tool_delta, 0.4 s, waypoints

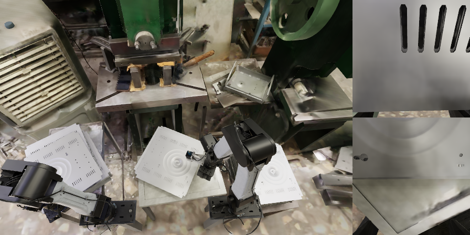R 152 964 324, -13 99 6, 41 0 91, 85. L -454 947 141, 2 100 -2, 78 0 63, 82. Camera 880, 1 84 54, 100 -1 0

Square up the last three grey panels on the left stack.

R500500500500500500499 L542495499502504506499
